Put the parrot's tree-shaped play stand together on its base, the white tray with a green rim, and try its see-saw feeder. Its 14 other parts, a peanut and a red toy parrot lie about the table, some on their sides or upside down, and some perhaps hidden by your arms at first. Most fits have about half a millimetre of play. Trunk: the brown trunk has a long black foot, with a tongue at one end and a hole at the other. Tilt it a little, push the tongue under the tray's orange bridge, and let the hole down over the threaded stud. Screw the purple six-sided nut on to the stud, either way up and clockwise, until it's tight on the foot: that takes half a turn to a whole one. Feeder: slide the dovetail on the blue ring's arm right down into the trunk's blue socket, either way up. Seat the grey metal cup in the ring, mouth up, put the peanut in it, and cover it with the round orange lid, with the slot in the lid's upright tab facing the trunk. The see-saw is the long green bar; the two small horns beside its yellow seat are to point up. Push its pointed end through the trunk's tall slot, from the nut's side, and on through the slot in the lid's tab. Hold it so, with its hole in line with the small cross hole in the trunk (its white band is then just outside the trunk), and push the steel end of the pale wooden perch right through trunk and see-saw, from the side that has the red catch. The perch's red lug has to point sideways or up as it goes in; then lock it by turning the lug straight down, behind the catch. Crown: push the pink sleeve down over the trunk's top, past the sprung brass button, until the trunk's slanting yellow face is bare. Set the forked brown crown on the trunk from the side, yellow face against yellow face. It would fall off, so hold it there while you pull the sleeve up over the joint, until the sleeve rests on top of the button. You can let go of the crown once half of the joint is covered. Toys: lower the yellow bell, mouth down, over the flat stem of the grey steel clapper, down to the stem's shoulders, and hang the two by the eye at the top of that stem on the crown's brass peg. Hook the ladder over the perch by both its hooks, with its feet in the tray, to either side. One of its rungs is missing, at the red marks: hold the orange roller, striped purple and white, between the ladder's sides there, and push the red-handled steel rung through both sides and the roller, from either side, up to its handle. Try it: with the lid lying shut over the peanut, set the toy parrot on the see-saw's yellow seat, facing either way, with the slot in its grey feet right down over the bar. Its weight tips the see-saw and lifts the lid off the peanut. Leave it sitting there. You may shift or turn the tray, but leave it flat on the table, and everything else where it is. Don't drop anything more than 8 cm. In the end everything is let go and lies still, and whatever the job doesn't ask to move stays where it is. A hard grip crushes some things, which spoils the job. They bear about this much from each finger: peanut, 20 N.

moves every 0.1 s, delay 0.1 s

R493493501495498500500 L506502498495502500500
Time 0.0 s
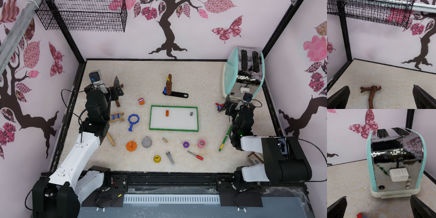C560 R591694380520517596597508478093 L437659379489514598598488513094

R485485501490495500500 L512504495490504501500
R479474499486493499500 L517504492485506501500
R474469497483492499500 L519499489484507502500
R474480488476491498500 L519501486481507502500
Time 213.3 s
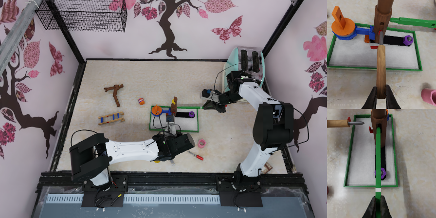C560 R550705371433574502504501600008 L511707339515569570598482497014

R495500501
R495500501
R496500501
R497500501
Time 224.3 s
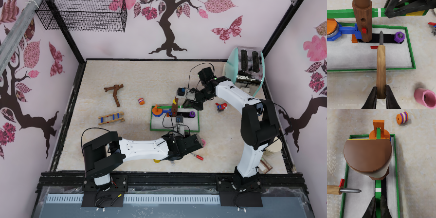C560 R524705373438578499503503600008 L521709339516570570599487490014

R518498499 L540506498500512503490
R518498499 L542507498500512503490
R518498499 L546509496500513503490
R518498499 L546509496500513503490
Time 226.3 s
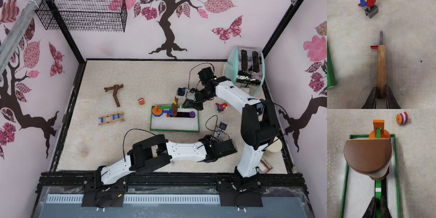C560 R524705373438578499503503600008 L564723337532571563589500454014

R518498499 L513509497499504499490
R518498499 L513508497499504499490
R518498499 L511506497500503498490
R518499499 L509504497500503498490
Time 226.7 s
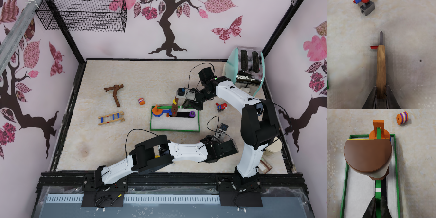C560 R524705373438578499503503600008 L565725337532571562588501453014

R518498499 L508503497500503499490
R518498499 L507504497
R518498499 L506504497
R518498499 L506504497
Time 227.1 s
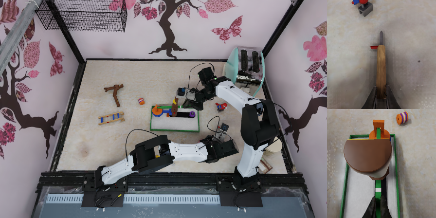C560 R524705373438578499503503600008 L566725337533571562588501453014

R518499499 L506504498
R518498499 L505502499
R518498499 L503500500
R518499499 L502498500
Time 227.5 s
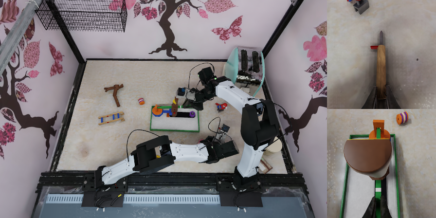C560 R524705373438578499503503600008 L567726336534571561587501451014

R518499499
R518498499
R518498499
R518498499
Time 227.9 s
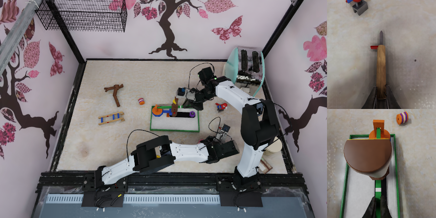C560 R524705373438578499503503600008 L568726336535571561587500451014

R518498499
R518499499 L499501500
R518498499 L499501500500500499490
R518498499 L499503500
R518498499 L498504500
R518499499 L497505499
R518498499 L495506499
R518498499 L495506499
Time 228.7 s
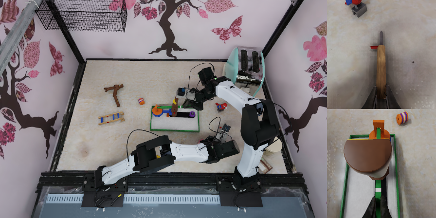C560 R524705373438578499503503600008 L569725336536570562587498451014

R518498499 L495506499
R518498499 L495505499
R518499499 L496504499
R518499499 L498502499
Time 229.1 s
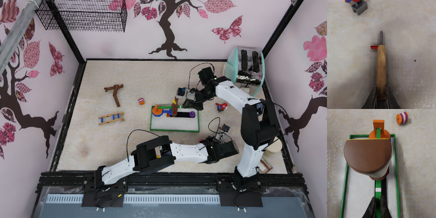C560 R524705373438578499503503600008 L568726336536570561587499451014

R518498499
R518498499
R518498499 L497495501
R518499499 L494490503
R518498499 L489484504500499499490
R518498499 L484477504499498500490
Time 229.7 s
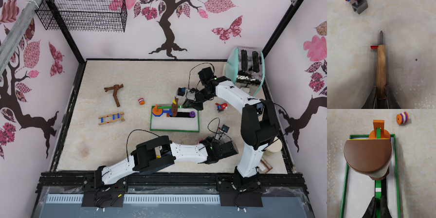C560 R524705373438578499503503600008 L567727336536570561587499451014

R518498499 L475470504499496499490
R518498499 L470463506499494497490
R518498499 L462462505499491496490
R518499499 L459463504499488494490
